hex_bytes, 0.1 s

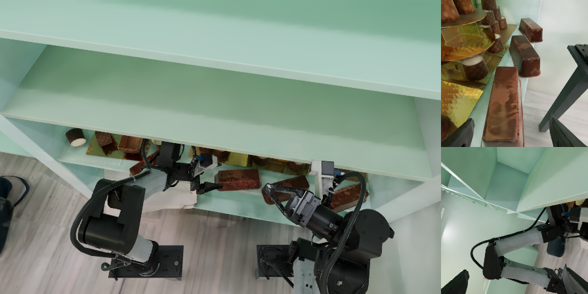R 114 539 193, -83 0 56, 19 94 29, 91. L 6 820 343, 94 34 5, 6 -3 -100, 73. Camera 917, 1 88 48, 100 -2 0

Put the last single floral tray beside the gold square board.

done
